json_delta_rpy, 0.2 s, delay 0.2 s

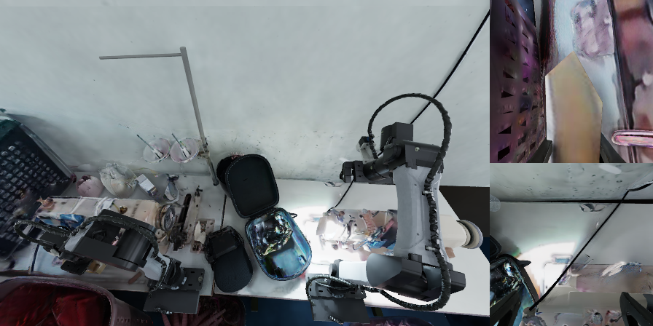R 271 -331 307, 43 1 -90, -1 -100 -1, 93. L 22 623 69, -11 50 -86, 98 -10 -19, 36. Camera -130 22 830, 65 4 -76, 4 -100 -1

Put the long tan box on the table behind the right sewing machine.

{"left": {"position": {"x": 11.8, "y": -30.4, "z": 44.1}, "rotation": {"roll": 1.9, "pitch": -0.5, "yaw": -2.4}, "grip": 0.34}}
